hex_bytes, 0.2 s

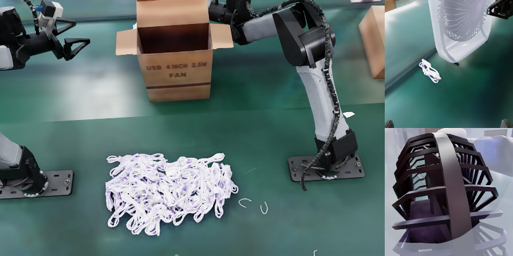R -42 671 750, -94 2 33, 33 3 94, 71. L -344 661 628, 77 28 57, 60 -1 -80, 85. Camera 809, -1 90 43, 100 2 0

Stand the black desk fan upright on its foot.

7B57FC800800800800AE380080080080080080014A
